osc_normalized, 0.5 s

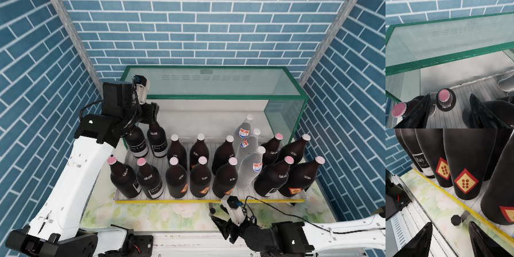R 88 -45 138, 55 69 -46, 70 -69 -20, 55. L 389 212 390, 84 -22 -49, -25 -97 0, 60. Camera -61 61 798, 65 -2 -76, -1 -100 1

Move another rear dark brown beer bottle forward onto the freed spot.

[0.000, 0.000, 0.000, 0.000, 0.000, 0.000, -0.21, 0.025, 0.009, -0.031, 0.009, 0.011, 0.011, -0.31]
